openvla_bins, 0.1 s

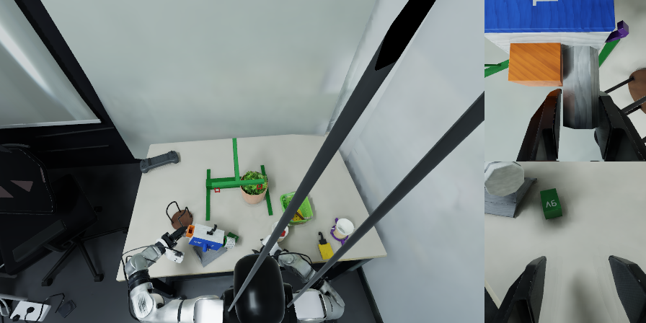R 70 368 958, -66 -10 74, 66 -55 51, 52. L -238 282 904, 57 -37 74, -44 62 65, 24. Camera 1023, -1 -62 -78

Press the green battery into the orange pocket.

121 126 131 129 124 123 159 125 125 130 130 127 123 0
